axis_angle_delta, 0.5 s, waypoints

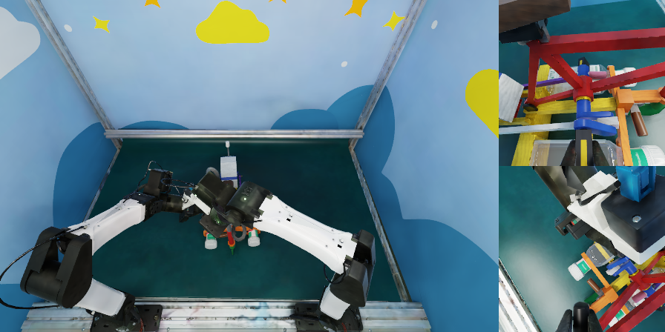R 216 45 235, 29 41 -86, 83 -57 0, 12. L 303 74 142, 13 -86 -49, -99 -7 -13, 11. Camera -99 -61 871, 63 -1 -78, -1 -100 0

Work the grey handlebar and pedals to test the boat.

right position: 0.0 0.0 0.0; gripper: 0.2
left position: -0.2 0.0 0.0; rotation: 0.60 0.41 0.69 0.4; gripper: 0.0
